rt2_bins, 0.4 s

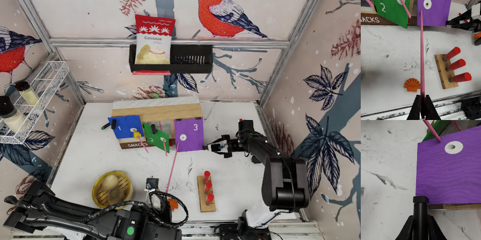R 338 -191 123, 26 78 -56, 85 9 52, 18. L 77 14 211, 72 -26 -64, -13 -96 23, 5. Camera -116 -31 883, 63 -2 -77, -1 -100 2

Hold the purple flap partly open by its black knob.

0 128 128 128 128 128 128 255 128 128 128 128 128 128 255
